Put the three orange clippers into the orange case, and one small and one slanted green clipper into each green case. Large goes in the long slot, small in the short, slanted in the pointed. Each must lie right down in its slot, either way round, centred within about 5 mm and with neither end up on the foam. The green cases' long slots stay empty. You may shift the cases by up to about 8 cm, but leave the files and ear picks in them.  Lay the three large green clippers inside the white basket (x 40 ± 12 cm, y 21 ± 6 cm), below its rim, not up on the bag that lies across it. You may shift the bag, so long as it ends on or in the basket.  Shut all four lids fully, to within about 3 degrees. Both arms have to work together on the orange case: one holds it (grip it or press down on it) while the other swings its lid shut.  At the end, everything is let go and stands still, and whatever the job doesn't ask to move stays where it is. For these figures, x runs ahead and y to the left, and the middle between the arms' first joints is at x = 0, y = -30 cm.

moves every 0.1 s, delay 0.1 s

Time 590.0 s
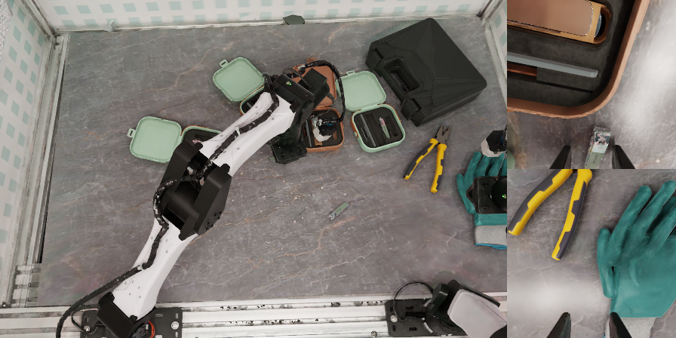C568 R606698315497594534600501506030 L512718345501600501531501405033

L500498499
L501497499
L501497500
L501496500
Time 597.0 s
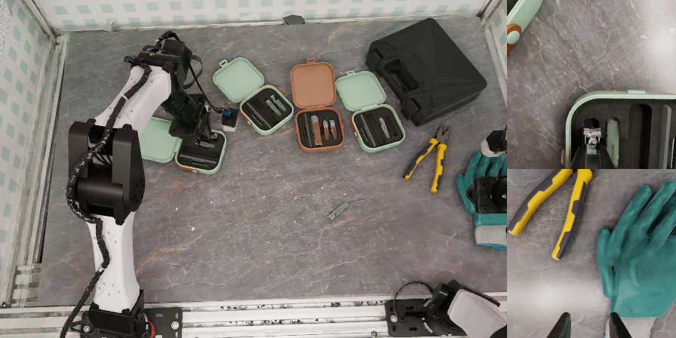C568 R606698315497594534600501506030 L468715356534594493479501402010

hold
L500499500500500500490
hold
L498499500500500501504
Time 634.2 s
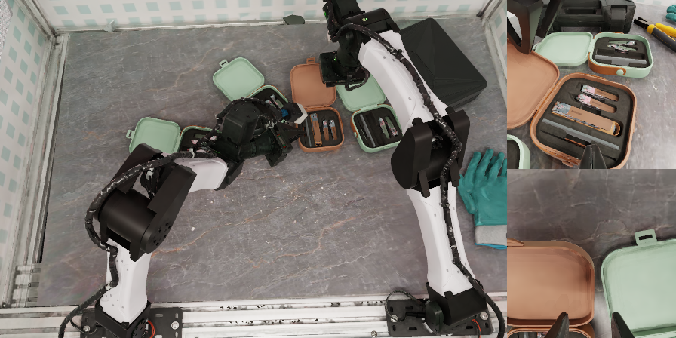C568 R542707387496597522599501513034 L521709354582541541545501410000

hold
R500506503 L500503500
R500513507502500500500 L500506499
R500518510 L500510499
R500522511503500500500 L499513498
R500521510 L499512498
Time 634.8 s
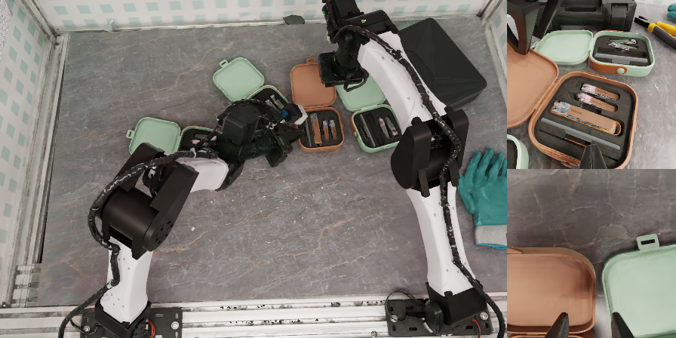C568 R542708388496597524599501513034 L522711354582541541545501411000

R501516507 L498512497
R501509506 L498512496
R502506504 L497513495
R502507503 L497514494
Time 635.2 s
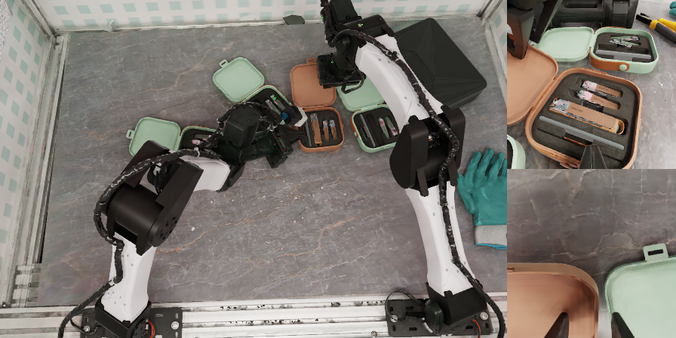C568 R541711389495597525599501513034 L522713355582540542545501411000

R502507502 L496514494
R502507501 L496516494
R503506500 L496515494497500502500
R502504500 L495515493496499502500
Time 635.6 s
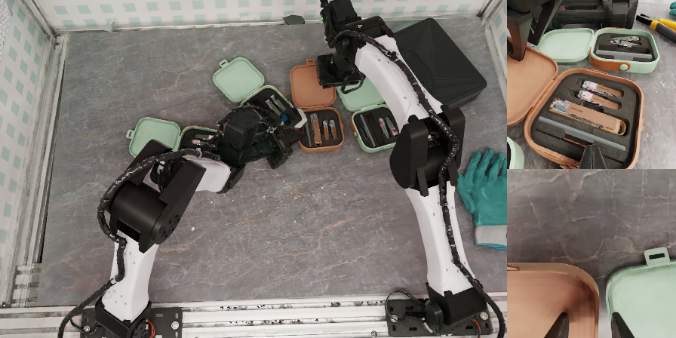C568 R541712390495597526599501514034 L522714355582537542545503411000

R501502500 L495515492495499503500
L495515492495500503500
L495516493496500503500
L495516492496500503500
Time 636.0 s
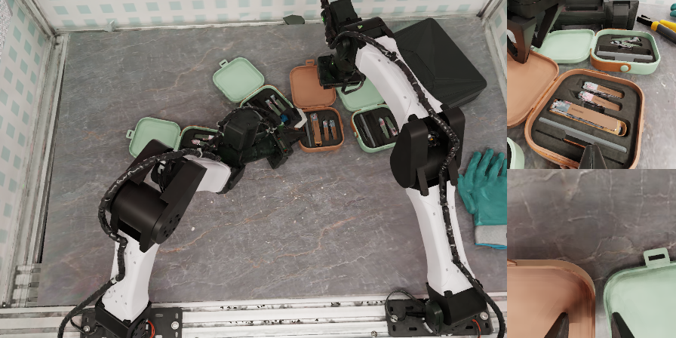C568 R542713390495597525599501513034 L522714355582537543545503411000

L495515492496500503500
L495515493495500503500
L496515494495500504500
L496515494495500504500
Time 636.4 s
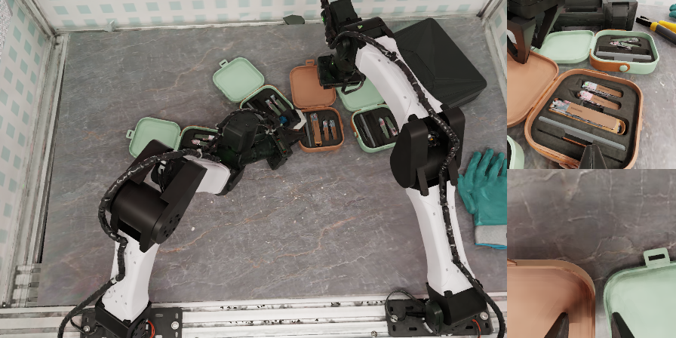C568 R542713390495597525599501513034 L522714355583536543545504411000

L496514494495500504500
L496513495495500503500
L497513495495500503500
L497512495495500503500
L497512495495500503500
L497512495496500503500
L497512496496500503500
L497512496496500503500
L497512496496500503500
L497512496496500503500
L497512496496500503500
L497512495496500503500
L497512496496500503500
R500500500500500500467 L497512495496500503500
R500500500500500500467 L497512496496500503500
R500500500500500500488 L497512496496500503500
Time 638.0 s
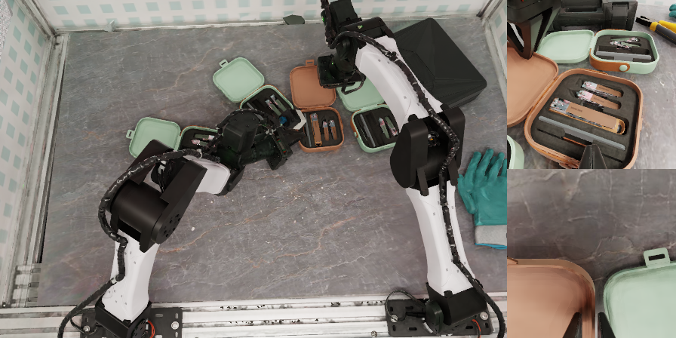C568 R542713390495597525599501513013 L522714355583536543545504411000

L497512496495500503500
L497512496495500503500
L497512496496500503500
R499497501505500501499 L497512496496500503500
R499493501510500502499 L497512496496500503500
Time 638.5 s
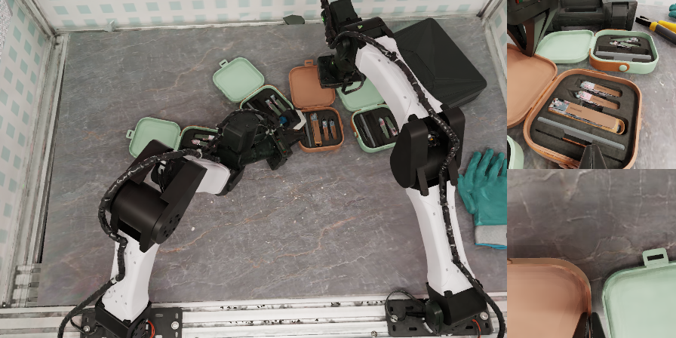C568 R542713390496597525599501513002 L522714355583536543545503411000

R500490500517500502499 L497512496496500503500
R501486500522500502499 L497512496496500503500
R501485501525500502499 L497512496496500503500
R499483502527500502499 L496512497496499503500
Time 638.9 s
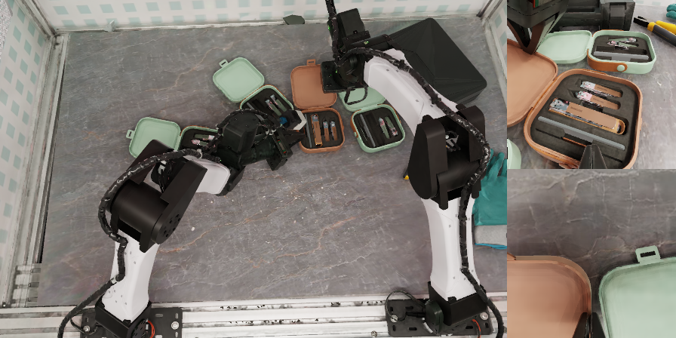C568 R543712389493591540599502513002 L522714354583536542544503410000

R498483501528500502499 L496512497496499503500
R499484499528500502499 L496512498496499503500
R499485498527500501499 L496512498496499503500
R499486497527500501499 L496512497496499503500
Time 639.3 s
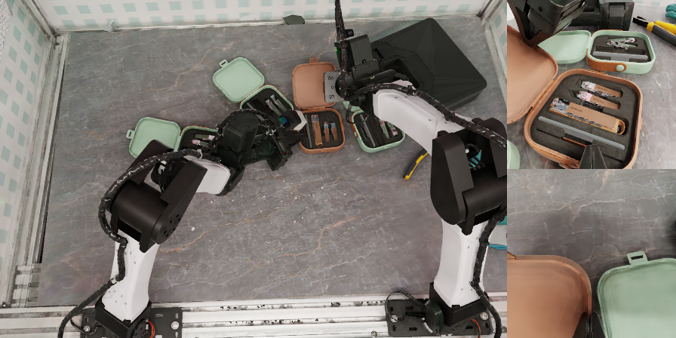C568 R543708387491578562599502513002 L522714354583536542544503410000

R499487495527500501499 L496512497496499503500
R499487494527500501499 L496512498496499503500
R499488493527500501499 L496512498496499503500
R499489493527500502499 L496512497496499503500
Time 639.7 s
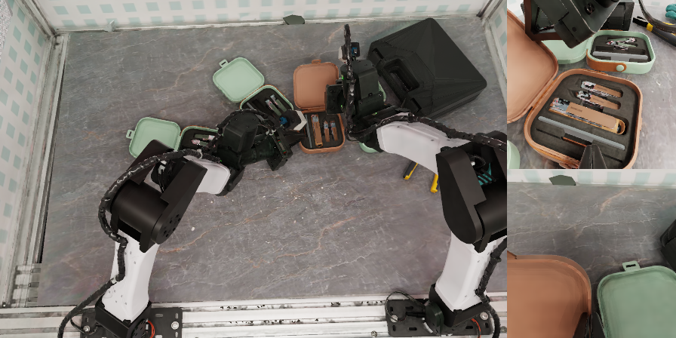C568 R544705385489559580599501513002 L522714354583536542544503410000

R500490491527500502499 L496512498496499503500
R500491491526500502499 L496512498496499503500
R500493493520500501499 L496512498496499503500
R500495493518500501499 L496512498496499503500
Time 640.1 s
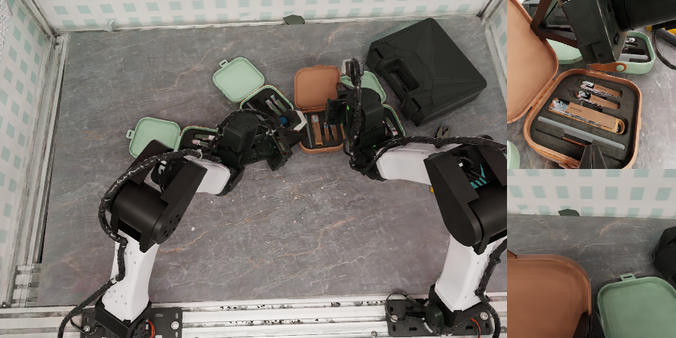C568 R544703382487536592599500514002 L522714354583536542544503410000

R500496493518500501499 L496512498496499503500
R501496491518501501499 L496512498496499503500
R502497491517501501499 L496512497496499503500
R502498490517501501499 L496512497496499503500
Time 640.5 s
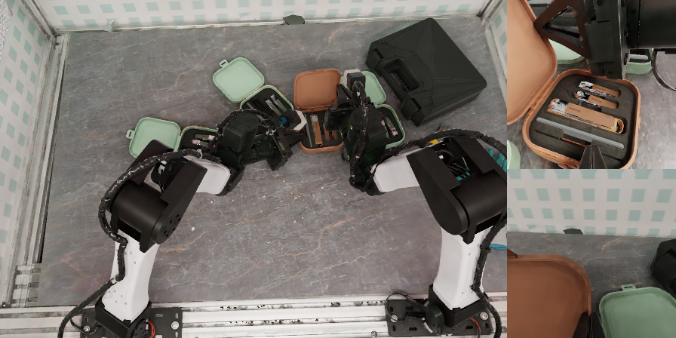C568 R543702380486519597599500515002 L522714354583536542544503410000

R502498492512501501499 L496512497496499503500
R502499494507502500499 L496512497496499503500
R502500495502502500499 L496512497496499503500
R502500496 L496512497496499503500
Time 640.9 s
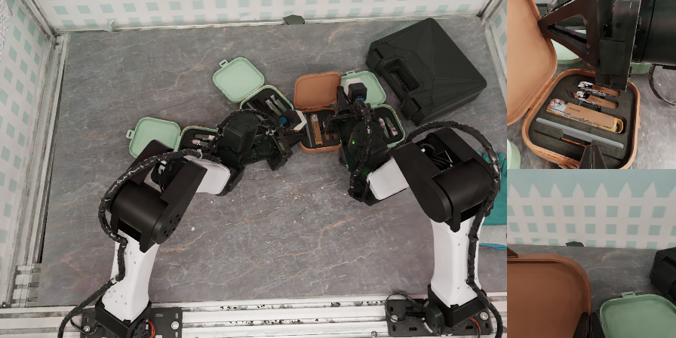C568 R543701379485508599599499515002 L522714354583536542544503410000

R502500496 L496512497496499503500
R502500496 L496512497496499503500
R502500497 L496512497496499503500
R501500498 L496512498496499503500
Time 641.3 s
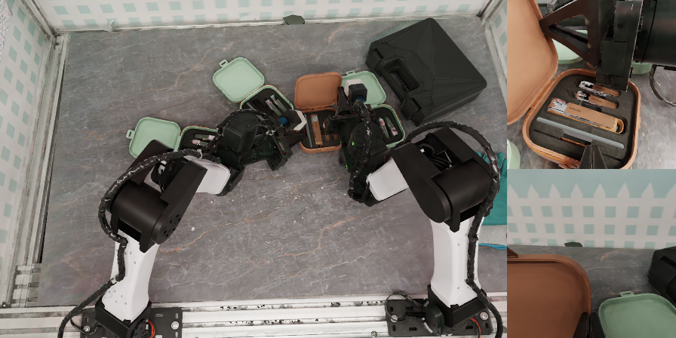C568 R544701379486507599599499514002 L522714354583536542544503410000

L496512498496499503500
L496512498496499503500
L496512498496499503500
L496512498496499503500
L496512498496499503500
R500500499500499500517 L496514498496499503500
R500500500500499500517 L496515498496499503500
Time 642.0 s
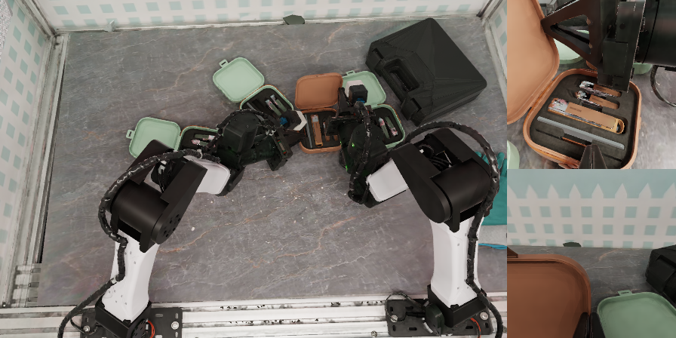C568 R544701378487507599599499513004 L522714354583536542544503410000

R499499500500499500512 L496515498496499503500
R498495503 L496515498496499503500
R499493497 L496515498496499503500
R500492491 L496515498496499503500
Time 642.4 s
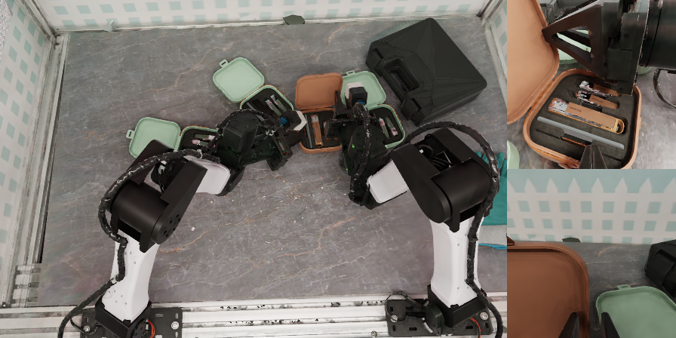C568 R544703378487509599599499513018 L522714354583536542544503410000

R501487484497502505500 L496515498496499503500
R501478481494504510500 L496515498496499503500
R500458488491506515500 L496515498496499503500
R501450495488509518500 L496515498496499503500
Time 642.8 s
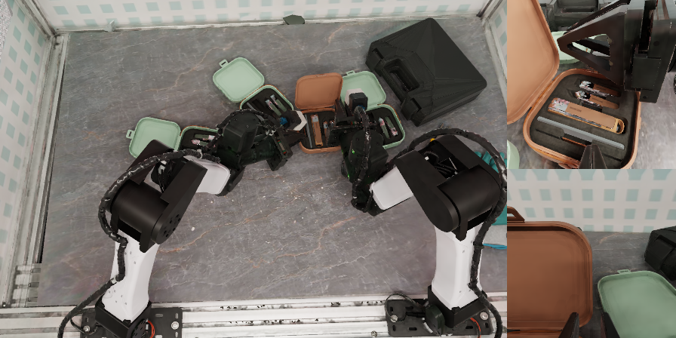C568 R544702373487516598599501513018 L522714354583536542544503410000

R501454498483510519492 L496515498496499503500
R499461500479510518492 L496515498496499503500
R496476499476510517492 L496515498496499503500
R494488498474510516500 L496515498496499503500
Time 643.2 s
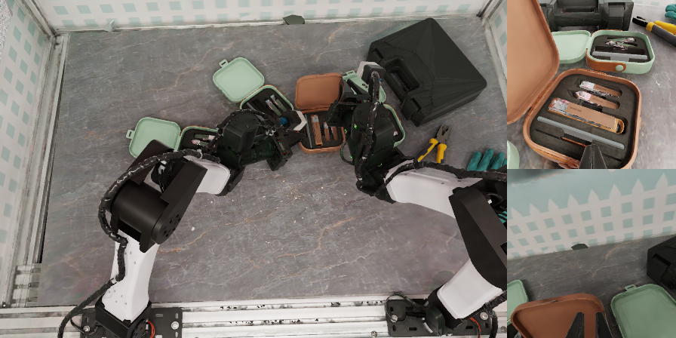C568 R543685373489522597598519506010 L522714354583536542544503410000

R493502502474510516495 L496515498496499503500
R493507506474511516500 L496515498496499503500
R494507512476511517500 L496515498496499503500
R494512516476510517500 L496515498496499503500
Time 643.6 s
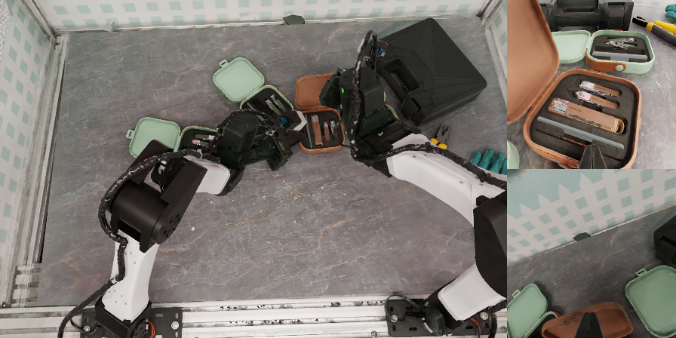C568 R540680376492541591594534493000 L522714354583536542544503410000

R497514517475509518500 L496515498496499503500
R501511517476509518500 L496515498496499503500
R504507518477510518500 L496515498496499503500
R503505517477510518500 L496515498496499503500
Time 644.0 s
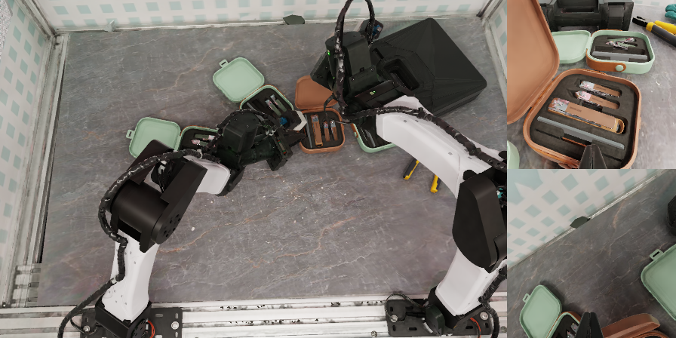C568 R536682385491560579585546475000 L522714354583536542544503410000

R501506516477509518500 L496515498496499503500
R501507515476509518500 L496515498496499503500
R502509511476509518500 L496515498496499503500
R502508508475509518500 L496515498496499503500
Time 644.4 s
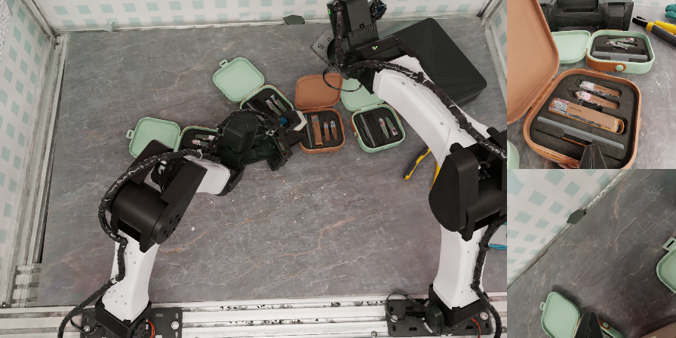C568 R534681394485572567574553459000 L522714354583536542544503410000

R503517499475508518500 L496515498496499503500
R503525493475508518500 L496515498496499503500
R504539487474508517500 L496515498496499503500
R502546489475508517500 L496515498496499503500
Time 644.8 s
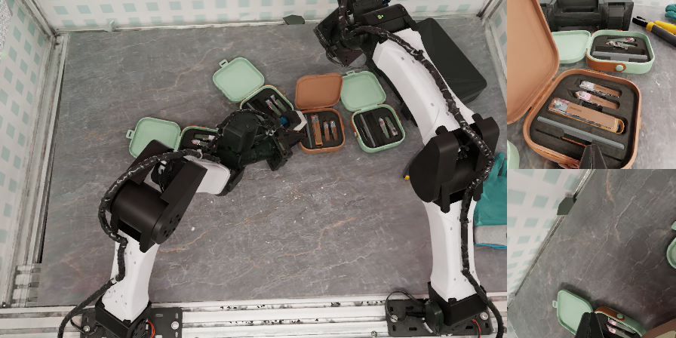C568 R534686397477582552561554442000 L522714354583536542544503410000

R501533491482506513500 L496515498496499503500
R500523493489505509500 L496515498496499503500
R500513497495504506500 L496515498496499503500
R501502491498503504500 L496515498496499503500
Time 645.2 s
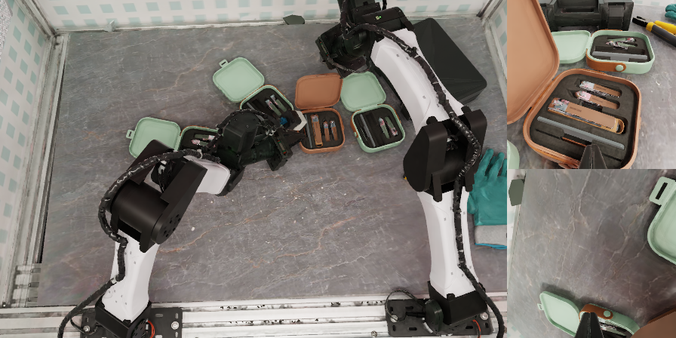C568 R535698395471588538552548429000 L522714354583536542544503410000

R503492485499502503500 L496515498496499503500
R504480479501502503500 L496515498496499503500
R503466478505502503500 L496515498496499503500
R503464474506502503500 L496515498496499503500
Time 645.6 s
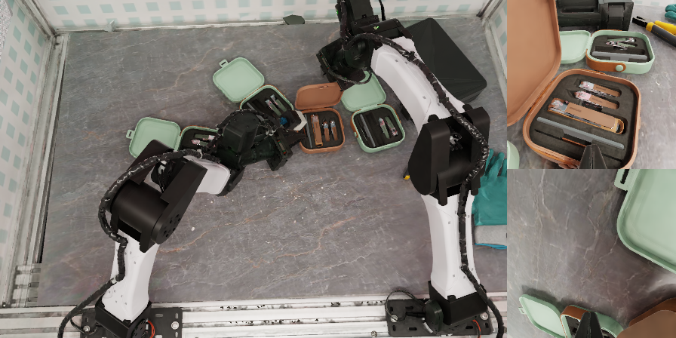C568 R536704388471590532551543425000 L522714354583536542544503410000

R504465471507501503500 L496515498496499503500
R502471466506501502500 L496515498496499503500
R501477462506501502500 L496515498496499503500
R499486462505501502500 L496515498496499503500
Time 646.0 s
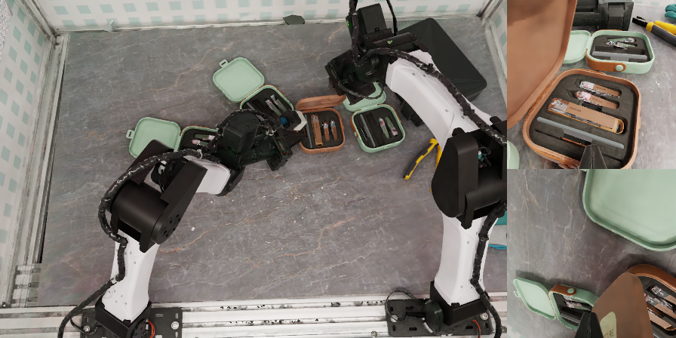C568 R539700378471590533550544425000 L522714354583536542544503410000

R500492464505501502500 L496515498496499503500
R501498471506501502500 L496515498496499503500
R502502475506502502500 L496515498496499503500
R501504482506502501500 L497500499496499503500
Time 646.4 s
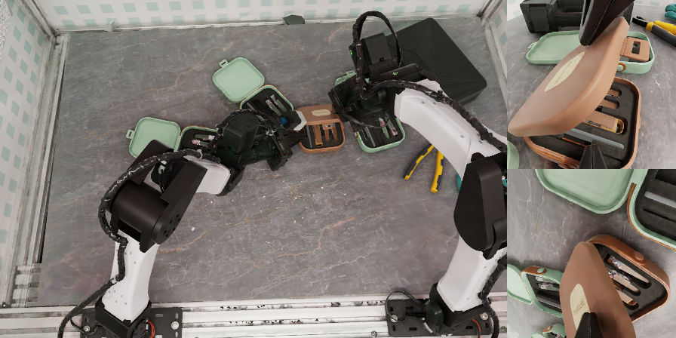C568 R540702362469590531550543425000 L522714354583536542544503410000

R500504488507502501500 L497485501495498504500
R499498496507502501500 L497482501495498504500
R500501497507502501500 L497479502497499502500
R501507495505502500500 L498474504
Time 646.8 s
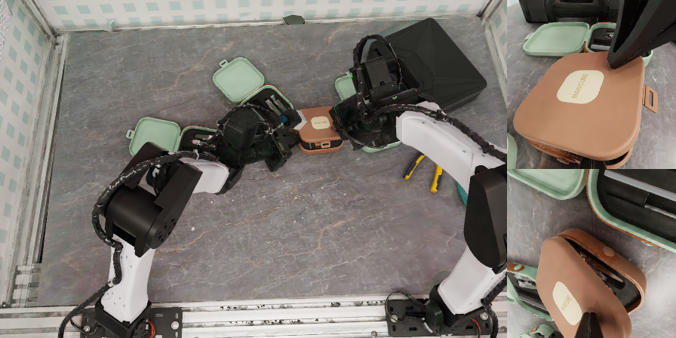C568 R540707357469589533550545426000 L521714352582542540544499410000

R502513494504501500500 L493473503503499498500
R502518492 L488473501505499497500
R502513495 L490471503507500496500
R500505502503502500500 L495454513513500492500
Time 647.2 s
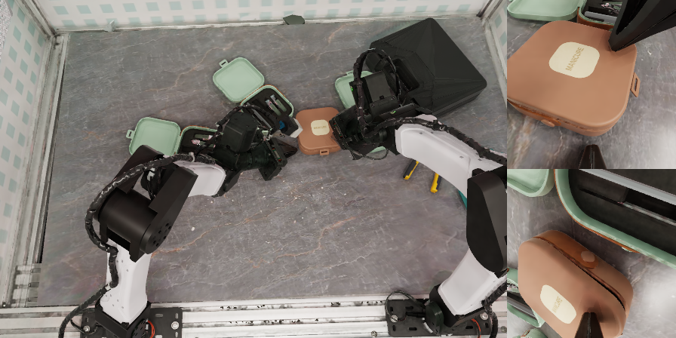C568 R541712354468588534549546426000 L518719347578552535545492411000

R499503504503502500500 L496454514514500491500
R500504502 L496454513515500491500
R501506500 L497454514515500491500
R502507499 L499454515516501491500
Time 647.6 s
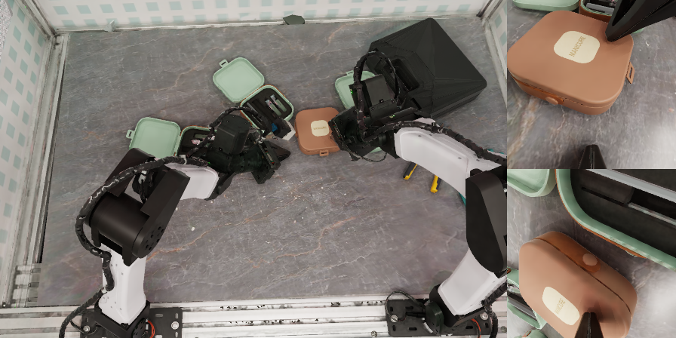C568 R540713354467587537549549428000 L514719345578553535546490412000

R502508498 L500454516516501491500
R503510497 L499454516516501491500
R503510497498501498500 L501454517516501491500
R503510496498501498500 L503454518516501491500
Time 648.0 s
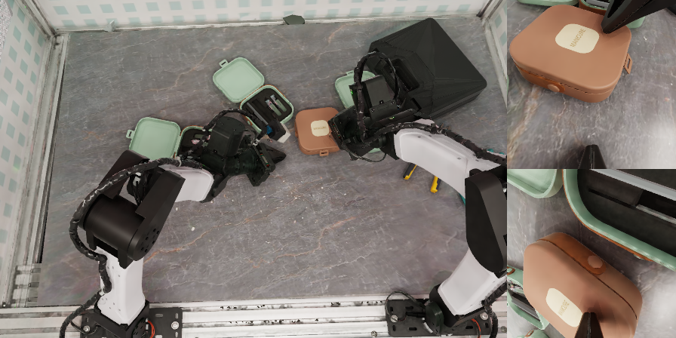C568 R540713355466586539548551429000 L511719344577553534546490412000

R503510495497501497500 L506454519517501491500
R503510495497501497500 L507454519517500491500
R504510495497501497500 L507454519516500491500
R504510495497501497500 L507454520516500491500
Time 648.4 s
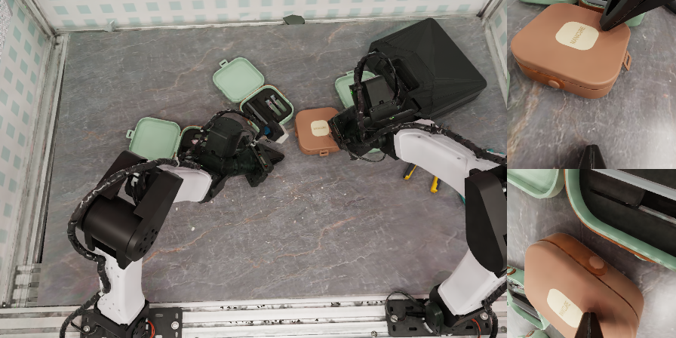C568 R540713356466586539548551429000 L510719343578553534546490412000

R504510495497501498500 L508454520516500491500
R504510495497501498500 L508458519516501491500
R504510495497501498500 L509465516514501492500
R504510494496501498500 L509474512511501493500
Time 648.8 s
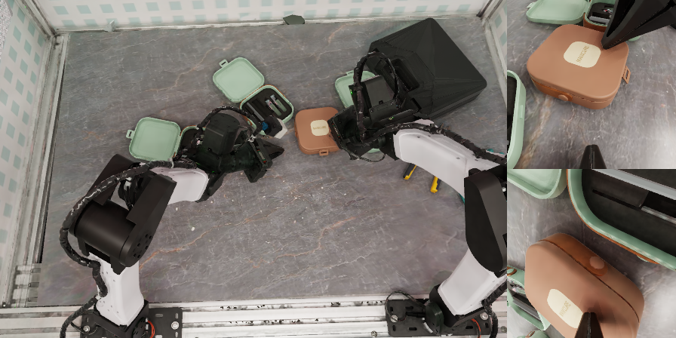C568 R540713356466586540548552429000 L510713346579549538546494411000

R504509494496501498500 L507482508508501495500
R504509493496501498500 L505488505505501496500
R504509493496501498500 L503492503503501498500
R504509493496501498500 L502496501
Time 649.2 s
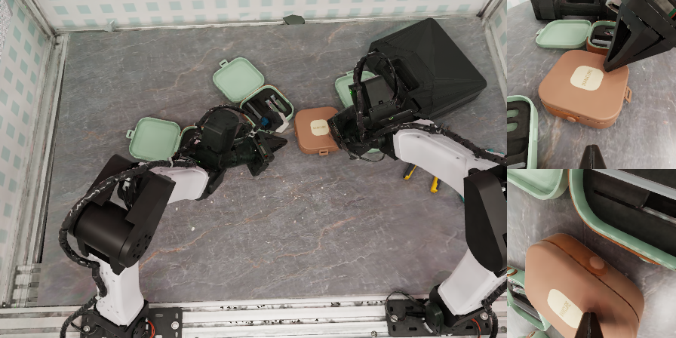C568 R540713356467585540548552429000 L512708348581542540545499411000

R504509493496501498500
R504509493496501498500
R504509493496501498500
R504509493496501498500
R504509493496500498500
R504509493496500498500
R504509493496500498500
R504509493496501498500
R504509493496501498500
R504504493496501498500
R504498493496500498500
R504485493496500498514
R504471494497500498506
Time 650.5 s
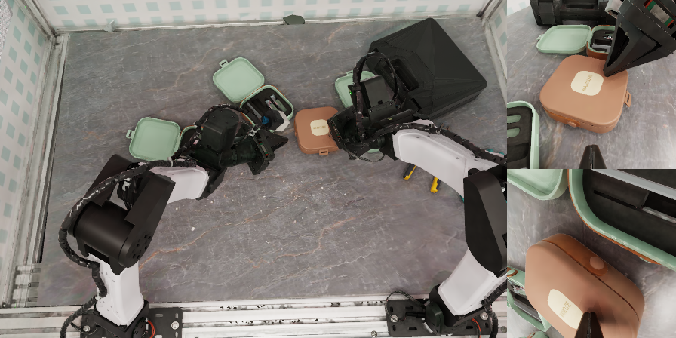C568 R540713356467586540548552429002 L512707349581542540545500411000

R504468498500496495511
R504466503504491493506
R502466516510485491518
R501468525514481490513
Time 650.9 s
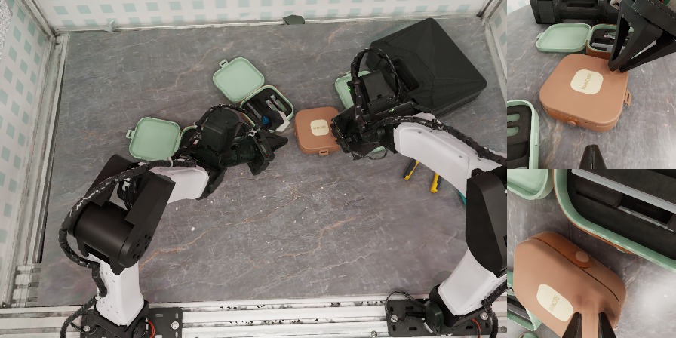C568 R542712353472590534552544426014 L512708348581542540545499411000

R501472531516478489516
R503478534516477487510
R504479535516476487505
R504477537518476487500
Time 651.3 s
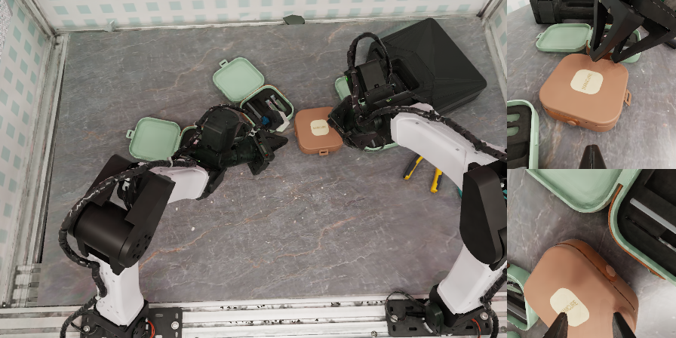C568 R542710359476590536572541444035 L512708348581542540545499411000

R505475539518476487500
R506474541519476487500
R505472544520476487500
R505472544520476487500
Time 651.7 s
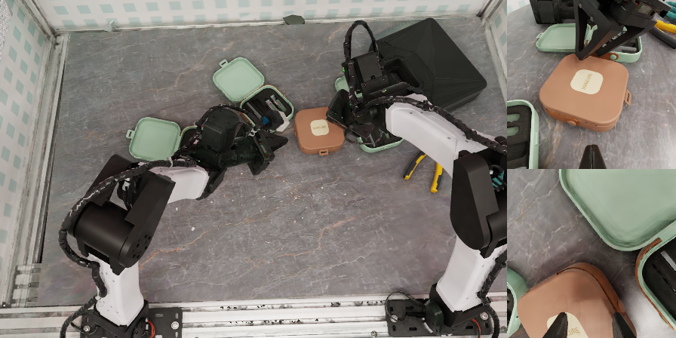C568 R543711366480590538588534466035 L512708348581542540545499411000

R505471544520476488500
R504470545521476488500
R505470545521476488500
R504470546521476488500
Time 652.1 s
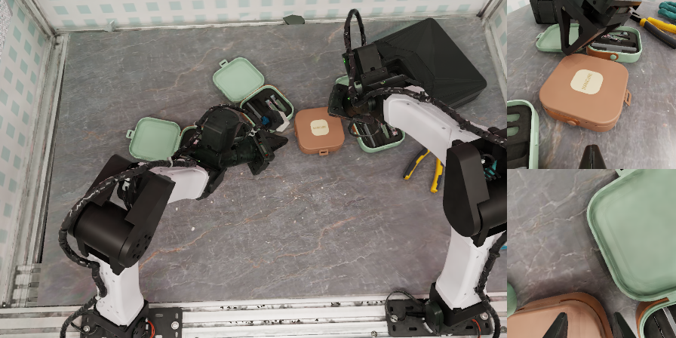C568 R544712373483589543597524490035 L512708348581542540545499411000

R503472546521476488500
R503475543520478489500
R502475537518482492500
R501476532517485494500
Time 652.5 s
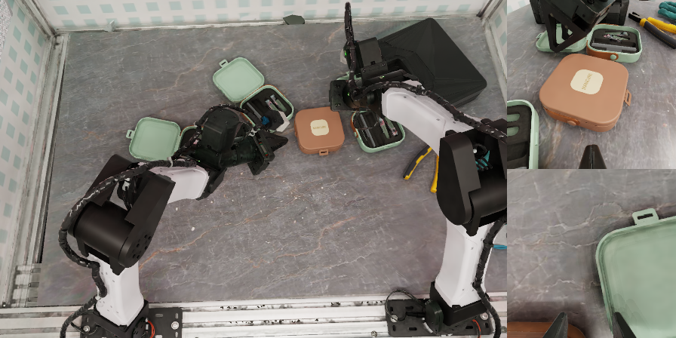C568 R545713380484587547598511513035 L512708348581542540545499411000

R500475530516488497500
R500475529516490498500
R500478527515492499500
R501480524513492499500
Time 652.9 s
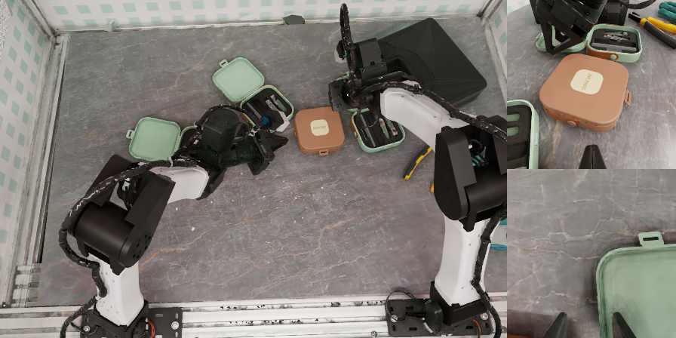C568 R545715384483585550597504525035 L512708348581542540545499411000

R501483521512494500500
R501485518510496501500
R501483516509497502500
R501481516509498503500
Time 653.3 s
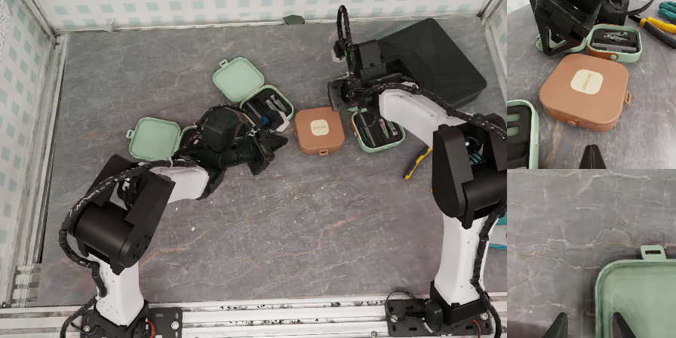C568 R545716385483583552595501530035 L512708348581542540545499411000

R501479516509499503500
R501478515508499503500
R501478515508499503500
R501478515508499503500
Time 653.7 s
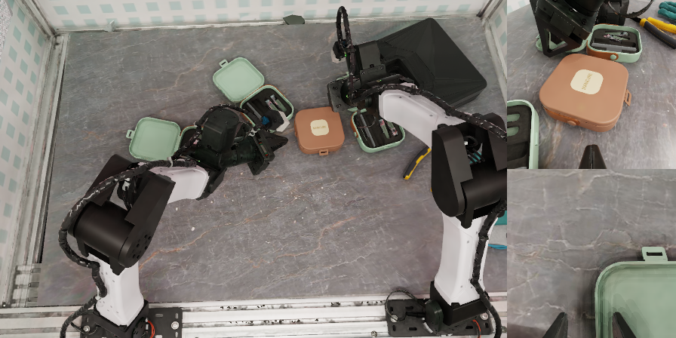C568 R545716386483583553595500531035 L512708348581542540545499411000

R500479514507499503500
R498481511506499503500
R497483508505499502500
R496484506504499502500
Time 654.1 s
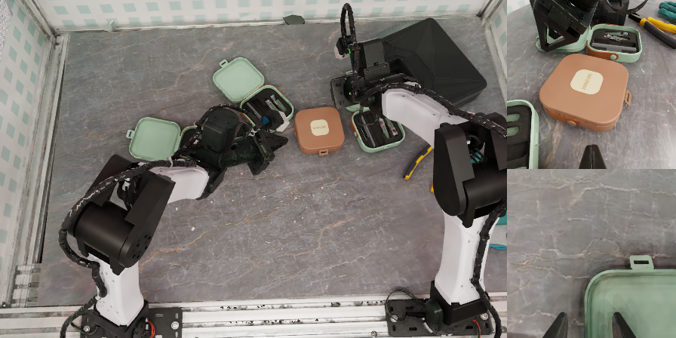C568 R546715388483581556595500530035 L512708348581542540545499411000

R496486504503499502500
R497488502
R499491501
R500493500
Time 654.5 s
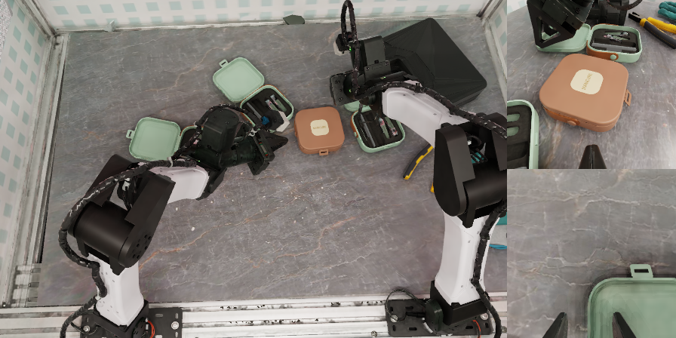C568 R546713389481580557595500531035 L512708348581542540545499411000

R500496500
hold
hold
hold
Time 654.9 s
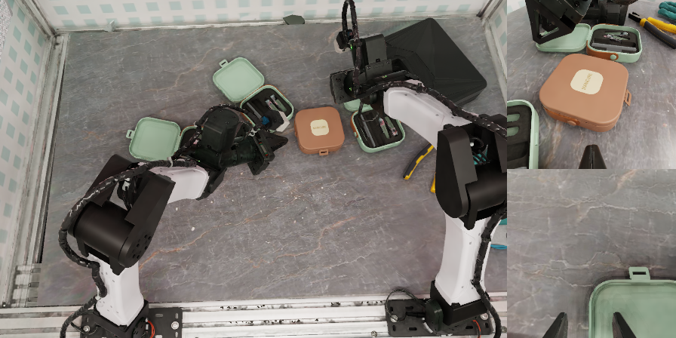C568 R545711390480579558595501531035 L512708348581542540545499411000

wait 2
R500507499
R501513499
R501513499
R501518498
R501523496
R502528494
